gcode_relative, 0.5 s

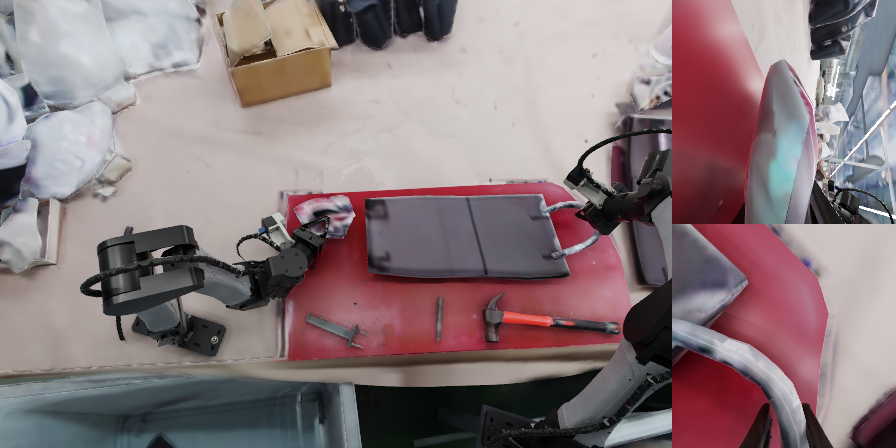R 508 -420 52, 30 18 -94, 84 -51 18, 23. L 301 140 70, 93 -23 -28, 27 -9 96, 30. Camera 1 5 884, 35 13 -93, 29 -96 -2

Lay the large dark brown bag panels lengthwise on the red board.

T1 G91 G1 X-0.2 Y-0.6 Z1.4 A0.2 B-0.2 C0.0 S0.0
T2 G91 G1 X-0.1 Y-1.0 Z0.7 A0.1 B-0.4 C-0.1 S14.4
